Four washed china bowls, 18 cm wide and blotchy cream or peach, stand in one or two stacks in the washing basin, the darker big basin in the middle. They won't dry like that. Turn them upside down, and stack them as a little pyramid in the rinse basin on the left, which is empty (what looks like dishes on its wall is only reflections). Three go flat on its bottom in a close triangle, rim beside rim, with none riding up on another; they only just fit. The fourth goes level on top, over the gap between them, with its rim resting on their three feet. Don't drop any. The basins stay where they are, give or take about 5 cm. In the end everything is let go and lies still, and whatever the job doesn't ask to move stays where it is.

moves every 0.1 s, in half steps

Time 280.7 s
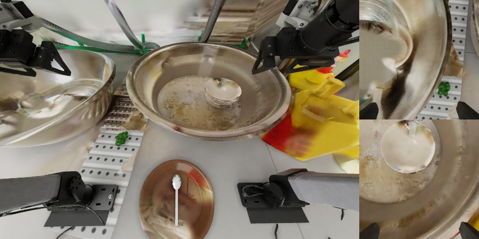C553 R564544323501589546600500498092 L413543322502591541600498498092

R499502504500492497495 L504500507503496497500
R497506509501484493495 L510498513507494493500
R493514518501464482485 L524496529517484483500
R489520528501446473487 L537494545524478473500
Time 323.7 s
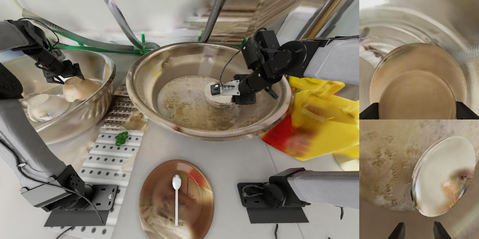C553 R556582338499587549501451587034 L366586378485591538592499539086

R497538511 L502530516506500503490
R495542520 L503544520507500504490
R493530527510500501500 L503546517506500506490
R492518534511500503500 L502538516506498506490
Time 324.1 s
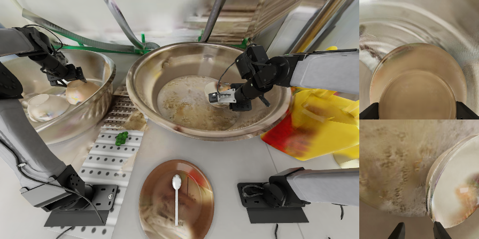C553 R557591337501589545500455589034 L366591378484591538592500539086

R492510537514500503500 L499526516507498504490
R492510537513500504500 L502524516507498504490
R493510533511500503500 L504524513
R493506533511500503491 L504524510
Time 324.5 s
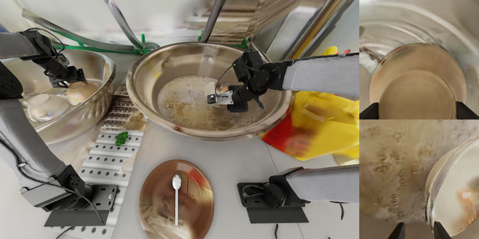C553 R556595339501589546501454589032 L365593379483590540592500539086

R492502531511498503491 L504522510
R493504530511498503494 L506522508
R495502526510500501500 L506522508
R495500526509500503500 L507522507
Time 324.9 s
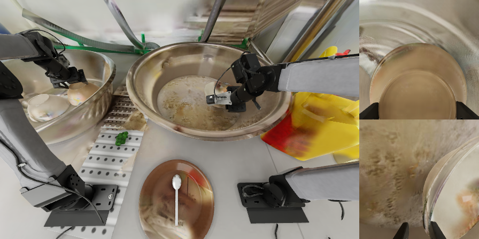C553 R556596341501588548501452588026 L365594379483590541592500539086

R495500523509500503500 L507522507
R495500520507500501500 L507522507
R496498518507500501500 L507522507
R496498516507500501500 L507518507
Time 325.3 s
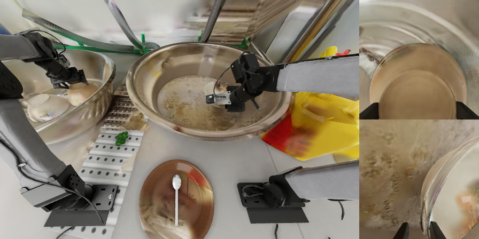C553 R556597342501588548501452588025 L365594379482590541592500539086

R495498514506498503500 L507518507
R496496513506498503500 L507518507
R497494511 L507518507
R496494510 L507516504
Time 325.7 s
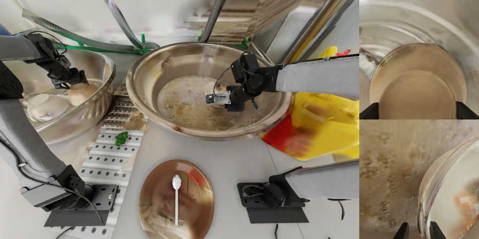C553 R556597343500587550501450587025 L365595380482589541592500539086

R496496504 L504512504
R496498501 L503508503
R497498500 L504508499
L503508497
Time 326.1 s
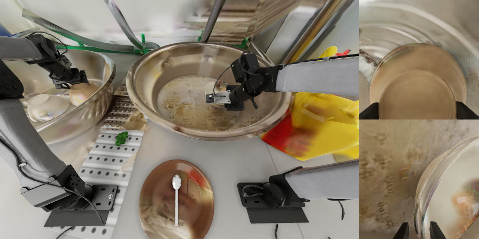C553 R556597344500586551501449586025 L365595380481589542592500540086

L503508497
L503508497
L503508497
L503508497
L503508497
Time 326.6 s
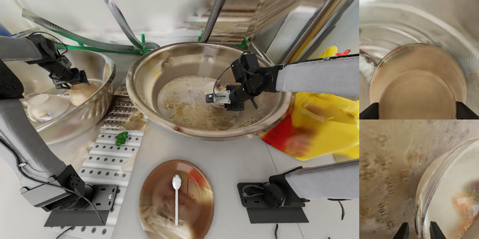C553 R556597344499586550501450586025 L365595380481589542592500540086

L503508497
L503508497
R500500500500502500495 L503508497499500499514
R500500500500502500495 L503508497499500499507
R500500500500500500495 L503508497499500499506
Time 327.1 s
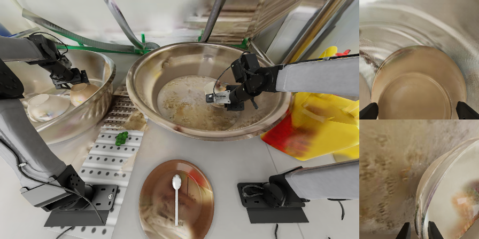C553 R556597344499586550501450586021 L365595381481588543592501540091

R500500500501500499495 L503506494
R500500500501500499495 L504506493
R500500500500500500495 L504506493
R500500500501500499495 L504504493
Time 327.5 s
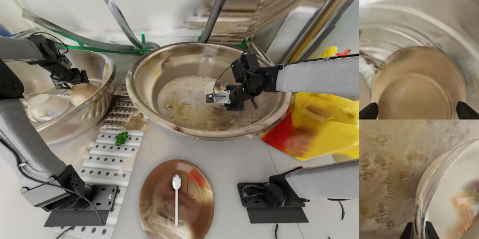C553 R556597344499586550501450586014 L365595381480588543592501540091

R500500500500500500495 L504506493
R500500500500500500495 L504506493
R503500500499502499495 L501506493
R501500499499500499495 L501504493
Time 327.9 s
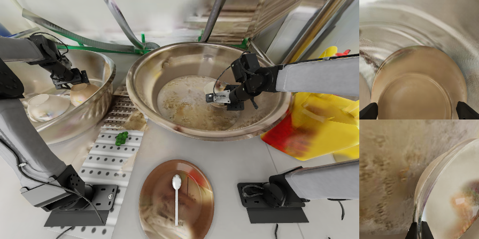C553 R556596344499586551501449586005 L365596381480588543592501540092

R503502497499500499495 L503504494
R503502497499502499495 L503504494
R501502496 L503504494
R501502496 L503504494
R504502496499502499508 L503502494
R504502496 L503504494
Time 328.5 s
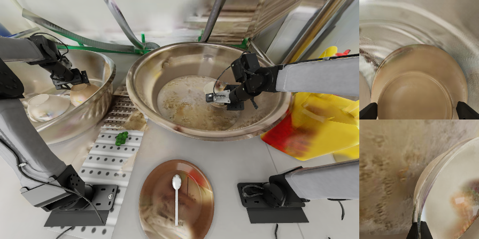C553 R556596344499586551501449586005 L365596380481589541591501540092

R501502496
R501502496
R501502496
R503502497
R503502497
R503502497
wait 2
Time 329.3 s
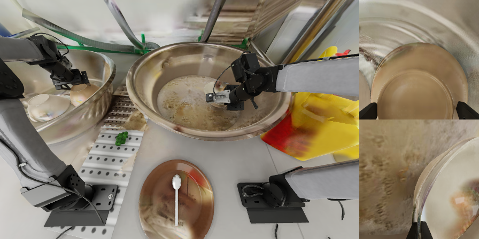C553 R556596344499586551502449586005 L366596380481589541591501540092

R501490499499500499490 L500496503
R501480499 L500494503
R501450499 L500486503
R501422499 L500476503
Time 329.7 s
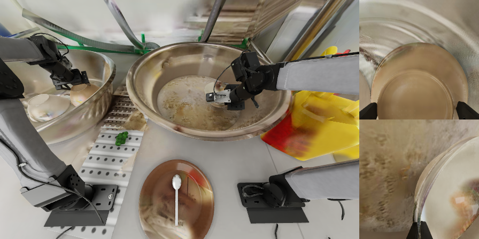C553 R556595343500587548501452587004 L366596380481589541591501540092

R485390513506502511496 L506452503
R465366530516504524496 L513428504506500497500
R424352558530508549496 L537394505515496493500
R388344578541512570496 L560366508527492490500
